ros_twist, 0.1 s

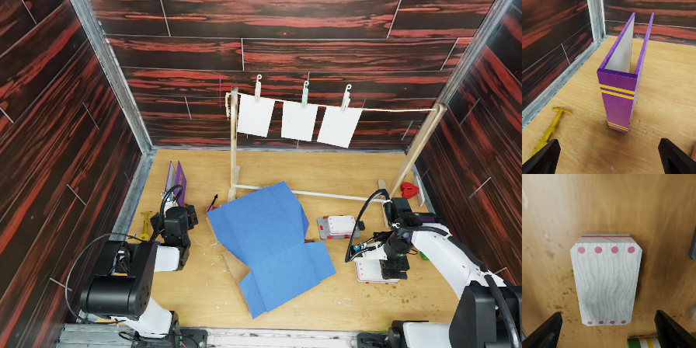R 219 -303 81, 2 -1 -100, 100 -3 2, 89. L 376 366 87, 82 41 -41, 42 -91 -7, 91. Camera -101 53 893, 63 2 -78, 3 -100 0

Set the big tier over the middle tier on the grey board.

right_twist: {linear: {x: -0.001, y: -0.001, z: -0.021}, angular: {x: 0.00, y: 0.00, z: 0.00}}
right_gripper: {position: 0.089}
left_twist: {linear: {x: 0.000, y: 0.000, z: 0.000}, angular: {x: 0.00, y: 0.00, z: 0.00}}
left_gripper: {position: 0.091}
